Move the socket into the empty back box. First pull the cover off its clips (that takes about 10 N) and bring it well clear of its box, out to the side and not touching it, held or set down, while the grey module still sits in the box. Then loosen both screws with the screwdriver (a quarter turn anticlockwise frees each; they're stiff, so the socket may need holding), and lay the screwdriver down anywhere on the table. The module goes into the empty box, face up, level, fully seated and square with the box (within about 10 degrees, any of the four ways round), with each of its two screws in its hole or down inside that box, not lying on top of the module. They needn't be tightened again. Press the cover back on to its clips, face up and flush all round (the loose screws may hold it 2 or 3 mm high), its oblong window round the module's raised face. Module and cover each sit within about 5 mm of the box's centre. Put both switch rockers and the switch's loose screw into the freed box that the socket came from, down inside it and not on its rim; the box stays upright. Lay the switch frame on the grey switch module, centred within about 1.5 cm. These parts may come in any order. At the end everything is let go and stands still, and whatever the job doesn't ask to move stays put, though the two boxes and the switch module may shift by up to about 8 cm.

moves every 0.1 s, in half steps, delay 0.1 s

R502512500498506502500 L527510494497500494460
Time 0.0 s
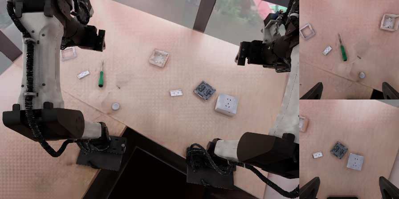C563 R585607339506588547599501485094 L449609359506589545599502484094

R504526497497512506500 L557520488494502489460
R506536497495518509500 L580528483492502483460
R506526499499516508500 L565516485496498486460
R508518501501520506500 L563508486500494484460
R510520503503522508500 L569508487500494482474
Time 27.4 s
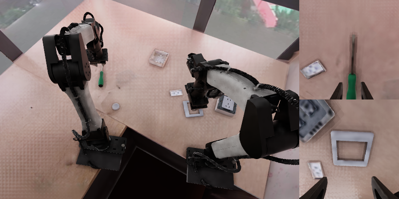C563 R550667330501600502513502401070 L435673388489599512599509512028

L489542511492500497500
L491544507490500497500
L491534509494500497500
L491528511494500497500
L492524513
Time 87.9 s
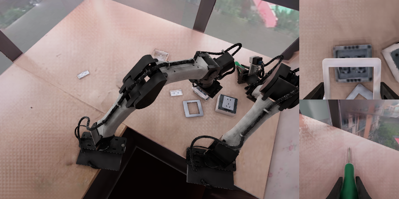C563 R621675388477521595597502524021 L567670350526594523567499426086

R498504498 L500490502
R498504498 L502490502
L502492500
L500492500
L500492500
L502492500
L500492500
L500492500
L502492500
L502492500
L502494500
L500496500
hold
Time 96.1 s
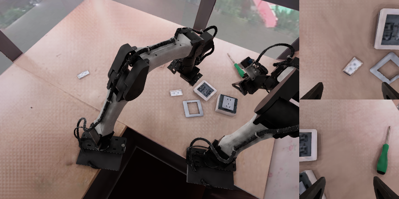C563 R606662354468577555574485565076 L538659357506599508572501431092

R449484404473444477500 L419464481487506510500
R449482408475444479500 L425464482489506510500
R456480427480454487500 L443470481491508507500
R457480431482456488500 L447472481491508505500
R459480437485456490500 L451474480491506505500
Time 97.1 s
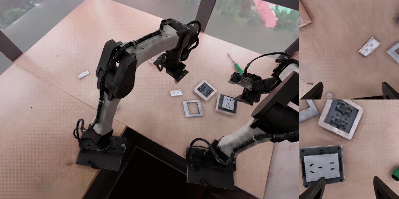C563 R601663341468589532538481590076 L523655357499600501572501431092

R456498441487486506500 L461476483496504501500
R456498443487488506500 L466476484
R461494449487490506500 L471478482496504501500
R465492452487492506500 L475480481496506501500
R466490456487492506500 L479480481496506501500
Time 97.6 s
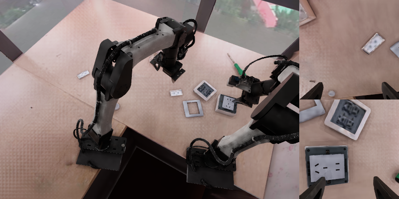C563 R599664339467589530535482592076 L520655357499600501573501431092

R466490456487494506500 L479480481496506501500
R466490456489494506500 L479480481
R466490456489494506500 L480480483
R468490460489494506500 L484482484
R473494467487496508500 L489488489
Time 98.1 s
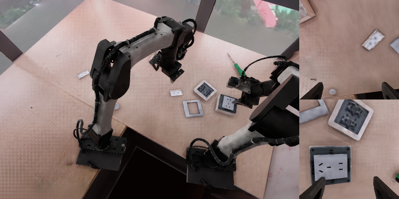C563 R598663336468590530533482592076 L518652356499600500571501430092

R478500475487498508500 L495498495
R481504480491498507500 L500504498
R489502489495500505500 L500506500
R493502495 L500506500
L500504502
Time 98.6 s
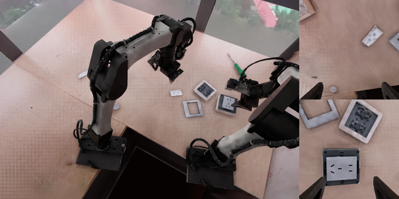C563 R595663333464590524533488594076 L517652354499600499571500429092

L502502502
L503502504
L503502504
L503502504
L503502504
L503502504
R499500504496502486500 L503502504
R499500504492506473500 L502502502
R501500504495506474500 L502502502
R515498508499508480500 L502502502
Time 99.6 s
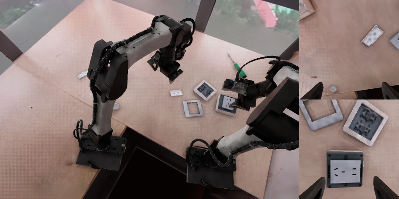C563 R591662332469593520530490595076 L517652354499600499571500429092

R526502513502510488500 L502502502
R524506513503508492500 L502502502
R522504513503506492500 L502502502
R520504513505506493500
R518502512503504496500
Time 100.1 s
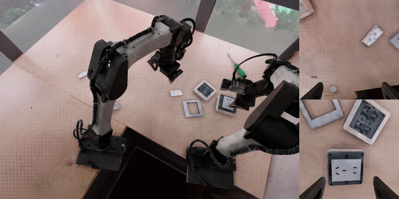C563 R593662332474594520532489594076 L517652354499600499571500429092

R511502509
R507502505
R504502503
R504502501
hold
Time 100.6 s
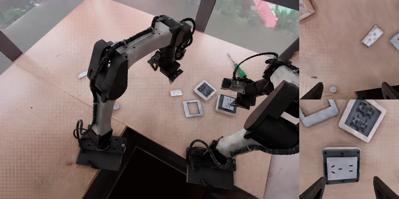C563 R594662334476594522533487594076 L517652355499600499571500429092

hold
hold
hold
hold
hold
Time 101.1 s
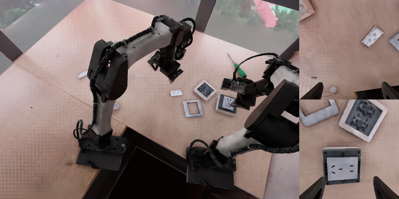C563 R594663333475595521533488594076 L517652355499600499571500429093

R499500504
R497504504498500500500
R496520501493500505500
R494530499489500508500
R494532499489500508500
R496518501493500505500
R496514501494500503500
R496512501496500503500
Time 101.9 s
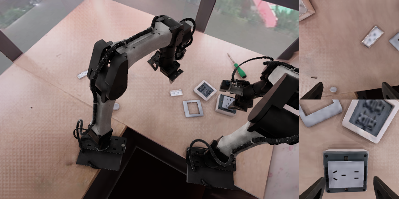C563 R593669332470594514534496594076 L517652355499600499571500429093

R494514501495498505500
R494516499495498505500
R494518499493498505500
R494516499495498505500
R496510501
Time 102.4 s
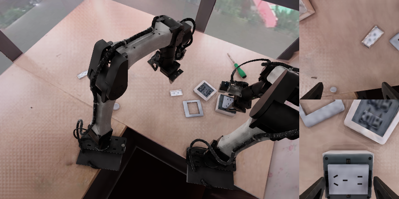C563 R593672332467594510534502594076 L517652355499600499571500429093

R496504503
R496502501
R496502501
R496502501
R496502501
R496502501
R496502501
R496502501
R496502499
R496502499
R496502499
R498502498
R498502498498500500460
R498502498498500500460
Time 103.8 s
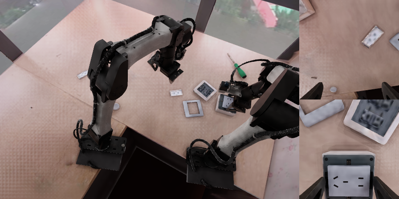C563 R593672332467594511534501594063 L517652355499600499571500429093

R496502497498500500460
R496502497498500500460
R496502497498500500460
R497488496504500497490
R496474497507500493490
R496442497520500485490
R496412497531500476490
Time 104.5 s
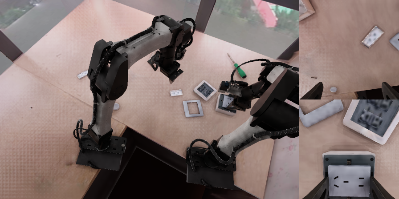C563 R593672332468594511534500594063 L517652355499600499571500429093

R497418496529500478490
R500444498520500485490
R495482495505500495490
R495496491
R495496491
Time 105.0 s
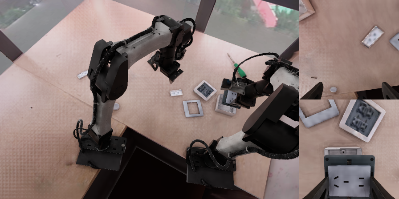C563 R593662333476594523533485593063 L517652355499600499571500429093

R495496491
R495496493
R497494494
R498490498
R500490498
R498494498
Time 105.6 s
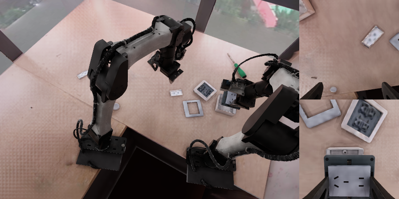C563 R593661332477594524533485593063 L517652355499600499571500429093

hold
hold
hold
hold
R487490510 L478502505500500500460
R477478521498502502490 L457506512502500500460
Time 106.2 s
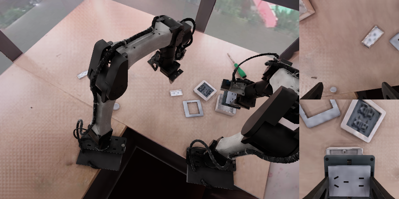C563 R592661332477594523532485593063 L517652355499600499571500429074

R461474540 L432510517502500500476
R457470556501506504490 L416502521506502497495
R455468571504510501490 L415486525511506494500
R472476560504512501490 L440476522513508492500
R472486562503512504490 L440480522513510494500
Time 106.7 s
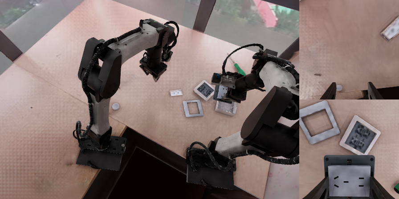C563 R581658339474594521530487594063 L501657358497600496573499432050

R471490568501512504490 L434488523511512494500
R460492582503510504490 L416494521510510497500
R469492573504510501490 L432488521512508496500
R473494572506512501490 L434486521512510498500
R476492580508512501490 L432488521514512498500
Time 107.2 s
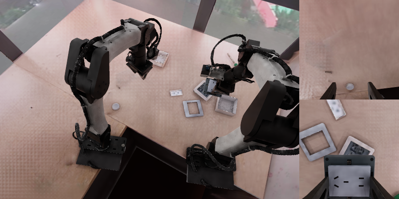C563 R572657345472594518533492594063 L488659362498600496573499431050

R468492593508510501490 L418492523512512500500
R477492582510510501490 L432490519512510500500
R477492584510510501490 L432490521512510500500
R473492584510512501490 L428490522512512500500
R462492596510510501490 L416492521512512502500
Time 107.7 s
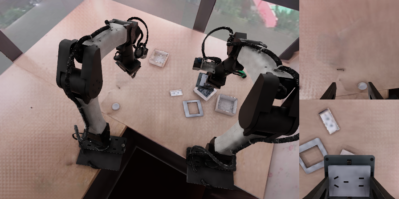C563 R564656354472594518535493593063 L475661365498600497571499430050

R470494581510508501490 L430490519512510502500
R471494583510510501490 L432490517512512502500
R469494587510510503490 L428490520512512502500
R458494596510510503490 L416492521512512502500
R465496583508508503490 L428490518512510502500
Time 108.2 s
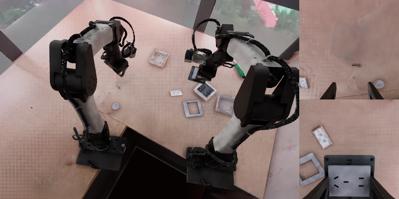C563 R555656364471594517536494593063 L460663369499600500571501429050

R464496581508510503490 L430494517510512503500
R463494584508510503490 L428496518509514505500
R454496591508510503490 L418500521509514505500
R462500578506508503490 L430500517507510505500
R461502574504510503490 L430506519507512505500
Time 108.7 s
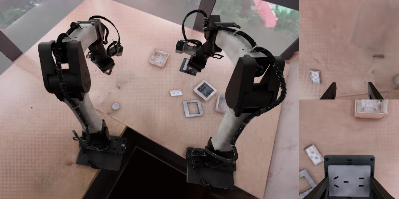C563 R546654375470593520538493592063 L444664372498600503570504428050

R461502574503510504490 L428508524504512503500
R452500581503510506490 L417510529505514505500
R458504566503510504490 L429502530507510505500
R458506562501510504490 L430498532509512505500
R456508566499512504490 L426498532509514505500
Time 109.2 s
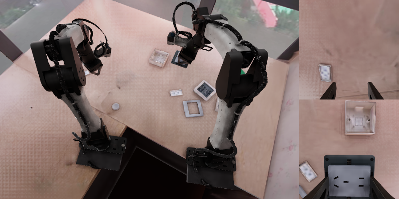C563 R538654384469593521541494591063 L431667374498600503568504427050

R450506577499512506490 L416502535509514505500
R460510564499510504490 L427502528507512505500
R465518553497510504490 L439504526507512505500
R470520546497510504490 L451504525506514503500
R470520548499510504490 L453504526506512503500
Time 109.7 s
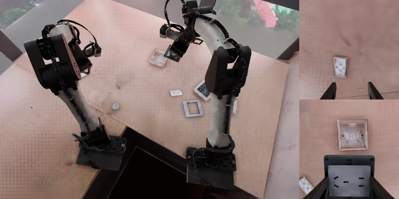C563 R529653394467592521545496589063 L418670378497600505565506424050

R474522544498510502490 L455504522506510503500
R477522539500508502490 L462502519506508503500
R483520537500508502490 L470498518506508503500
R486520534500506502490 L474498520506508501500
R487520536502506502490 L476496519506508501500
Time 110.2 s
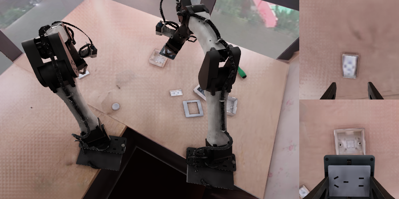C563 R525654398467592521548498588063 L412672379496600505562507422050

R488520532 L478496517506506501500
R488526528 L484500514504504501500
R490528528 L486504514504504501500
R494526529 L490502513504504501500
R496524529 L490498513506504501500
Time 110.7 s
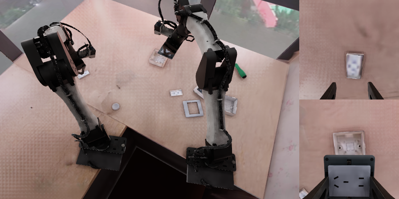C563 R524655398467592520549499587063 L410674380496600505561507421050

R496520529 L489494511506502501500
R496518529506504501490 L491492509
R496518529504504501490 L493492509
R496518529 L495492509
R497516525 L495494509
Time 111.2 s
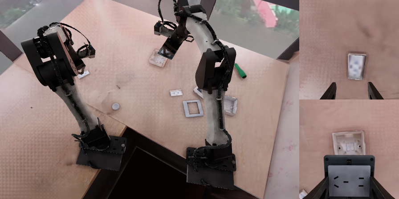C563 R523657400467592520550499587063 L409674380495600506561508421050

R500510514 L497494506
R499500510 L499494506
R499494510 L501496504
R499494510 L501496504
R499494510506500501490 L502498502
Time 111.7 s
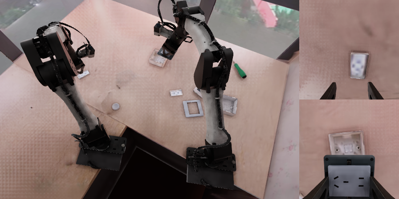C563 R523658400467592520550499586063 L408674381495600508560509421050

R499496510
R501496506
hold
hold
R501500496
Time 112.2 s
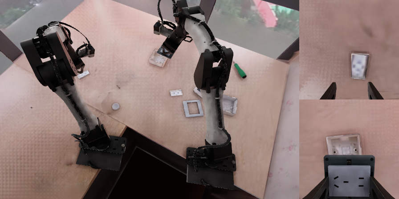C563 R523658402467592522550497586063 L408673381495600508560509421050

R501500496
R501502496
R501498496
R501498496
R501498496
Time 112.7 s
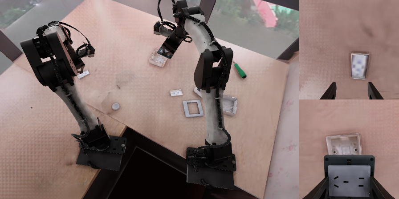C563 R523659402467592522550498586063 L408673381495600508560509421050

R502494498
R502492500
R500488502
R500488502
R471492512506494501490 L506502501
R445496524510490503490 L513504504498500498500
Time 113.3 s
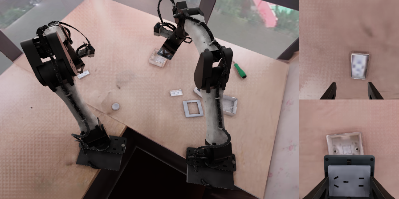C563 R523659402467592521550498586063 L408673382495600508560509421050

R422500533515488504490 L517508506
R434550517500490502490 L514518502494500497500
R462594499486494498490 L514526500492500497500
R490608497479498495490 L516532498491500495500
R500596502483502496490 L516532498491500495500
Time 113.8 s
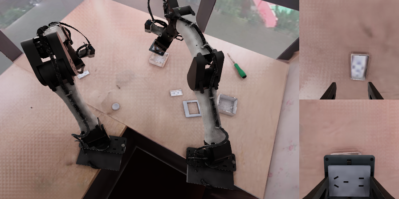C563 R512660405464590525544493589063 L409675381496600506560508421050

R502578502486502498490 L514528498492500497500
R504554497490502497490 L514524498494500497500
R504552499490502497490 L514528498492500497500
R504554497490502497490 L514530498492500497500
R504558497490502497490 L514534496489500495500
